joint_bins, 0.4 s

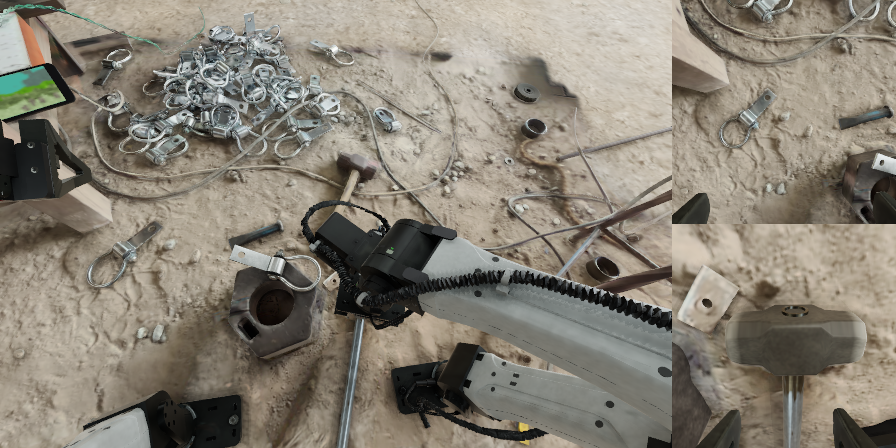R joints 44 75 45 -59 0 63, 143 -92 71, 2 1 -100, -32 -95 -1, 53. L joints 14 77 101 -86 6 11, 272 278 320, 47 0 -88, 1 -100 1, 94. Camera 57 0 570, 45 -12 -89, -14 -99 6

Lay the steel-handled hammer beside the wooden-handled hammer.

129 130 124 134 128 128 143 128 128 128 128 128 128 255
